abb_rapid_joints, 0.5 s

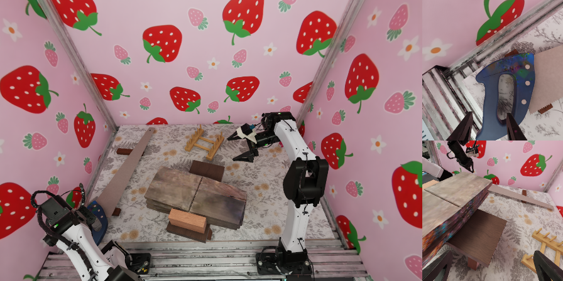R joints 5 118 112 -92 -69 -104, 358 -119 274, -11 94 -33, 98 16 11, 96. L joints 52 41 35 -51 -3 0, 114 466 125, 29 44 -85, 81 -59 -3, 39. Camera -122 -29 871, 66 0 -75, 0 -100 0
T_ROB_R: MoveAbsJ [5.2,117.6,112.4,-92.3,-69.2,-103.9], vmax, fine, tool0;
T_ROB_R: g_MoveTo 95.7;
T_ROB_L: MoveAbsJ [51.9,41.1,34.8,-51.0,-2.9,-0.5], vmax, fine, tool0;
T_ROB_L: g_MoveTo 38.7;

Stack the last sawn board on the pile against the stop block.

Stop;
